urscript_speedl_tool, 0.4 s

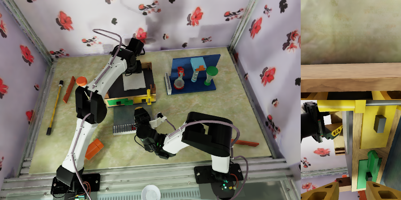R -67 735 390, -31 16 94, 5 99 -15, 25. L -110 738 642, -5 87 49, 100 0 9, 43. Camera 841, -2 85 52, 100 2 0

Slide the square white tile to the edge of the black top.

speedl(in_tool([0.000, 0.000, 0.000, 0.00, 0.00, 0.00]), a=5) # right
rq_move(185) # right
speedl(in_tool([-0.020, -0.002, -0.017, -0.03, 0.05, 0.00]), a=5) # left
rq_move(135) # left
